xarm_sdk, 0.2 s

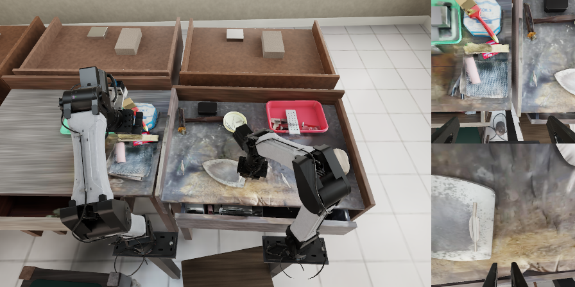R 243 -106 53, 0 0 -100, -17 -98 0, 16. L 273 299 306, 43 0 -90, 0 -100 0, 95. Camera -194 4 917, 56 2 -83, 4 -100 0
right.set_servo_cartesian([243.3, -106.3, 52.8, -179.9, -0.2, -10.0])
right.set_gripper_position(143)
left.set_servo_cartesian([273.0, 299.4, 305.7, 180.0, -25.8, 0.1])
left.set_gripper_position(850)

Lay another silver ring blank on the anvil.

right.set_servo_cartesian([237.2, -140.4, 61.0, -180.1, 0.4, -0.1])
right.set_gripper_position(144)
